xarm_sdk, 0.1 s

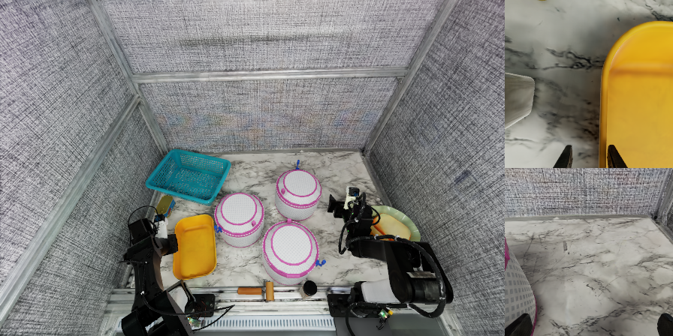R 381 -322 118, 96 -6 -27, -6 -100 1, 91. L 204 394 69, 45 0 -89, 21 -97 11, 25. Camera -104 47 903, 64 2 -77, 0 -100 -2
right.set_servo_cartesian([380.9, -322.4, 118.4, 178.6, -74.4, -2.2])
right.set_gripper_position(850)
left.set_servo_cartesian([204.3, 393.6, 69.5, 173.3, -26.2, 15.3])
left.set_gripper_position(238)

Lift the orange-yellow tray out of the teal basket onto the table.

left.set_servo_cartesian([207.3, 395.3, 71.9, 173.7, -27.1, 15.2])
left.set_gripper_position(242)
